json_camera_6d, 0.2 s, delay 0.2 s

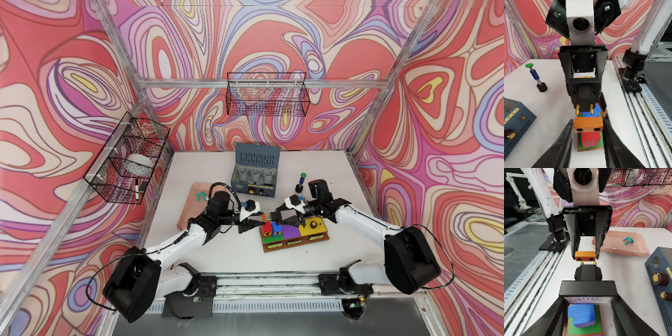R 112 193 761, -95 28 15, -12 -76 64, 52. L 37 199 747, 95 10 28, 10 77 -63, 33. Camera 886, 0 -64 -77
{"right": {"position": [0.112, 0.193, 0.761], "rotation": [-0.292, -0.588, -0.754, -0.123, -0.759, 0.640], "gripper": 0.052}, "left": {"position": [0.037, 0.199, 0.747], "rotation": [0.283, -0.625, -0.728, 0.100, 0.774, -0.625], "gripper": 0.033}}

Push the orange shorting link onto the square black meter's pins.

{"right": {"position": [0.112, 0.193, 0.761], "rotation": [-0.292, -0.588, -0.754, -0.123, -0.759, 0.640], "gripper": 0.036}, "left": {"position": [0.040, 0.194, 0.749], "rotation": [0.282, -0.616, -0.735, 0.106, 0.782, -0.615], "gripper": 0.018}}
